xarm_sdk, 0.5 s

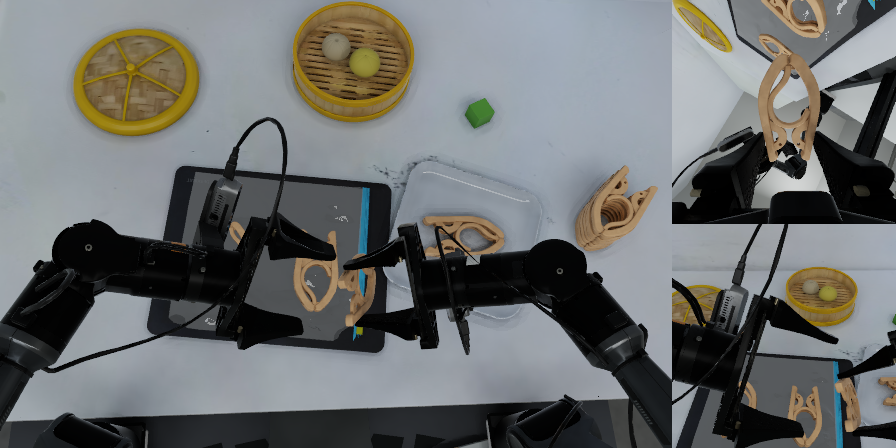R 165 -43 228, 1 91 -41, -86 -20 -47, 62. L 155 22 288, -7 -94 -34, -58 32 -75, 99. Camera 3 26 901, 34 -6 -94, -3 -100 5
right.set_servo_cartesian([164.6, -43.0, 227.9, -130.9, 51.1, -34.7])
right.set_gripper_position(532)
left.set_servo_cartesian([155.2, 22.1, 287.9, -114.6, -34.2, -170.1])
left.set_gripper_position(844)

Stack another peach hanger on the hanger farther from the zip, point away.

right.set_servo_cartesian([133.3, -24.6, 304.6, -102.7, 49.8, -10.2])
right.set_gripper_position(486)
left.set_servo_cartesian([141.4, 31.0, 323.4, -97.3, -42.6, -175.3])
left.set_gripper_position(849)
